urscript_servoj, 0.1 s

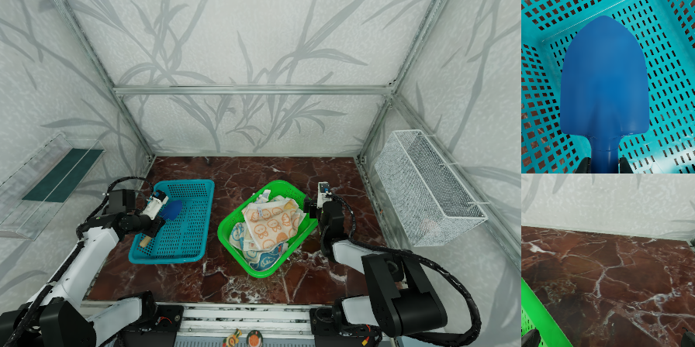R joints 9 83 23 42 12 -3, 391 -274 138, 96 -4 -29, -1 -99 11, 92. L joints 12 65 47 -41 12 31, 281 324 127, 50 -10 -86, -36 -93 -9, 17. Camera -68 -66 820, 64 3 -77, 2 -100 -2
servoj([0.1621, 1.4418, 0.4089, 0.7412, 0.2122, -0.0596]) # right
rq_move(0) # right
servoj([0.2045, 1.1416, 0.8168, -0.7158, 0.2045, 0.5395]) # left
rq_move(207) # left

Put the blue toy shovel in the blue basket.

servoj([0.1471, 1.2857, 0.8855, -0.6107, 0.2497, 0.5379]) # left
rq_move(255) # left
